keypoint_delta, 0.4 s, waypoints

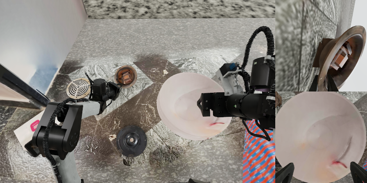R 255 392 186, -3 88 47, 100 1 4, 94. L -103 662 429, 50 45 74, 26 -89 37, 15. Camera 698, 0 86 51, 100 0 0

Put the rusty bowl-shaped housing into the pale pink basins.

R498493491498497500497499502 L475498482549529434553501445
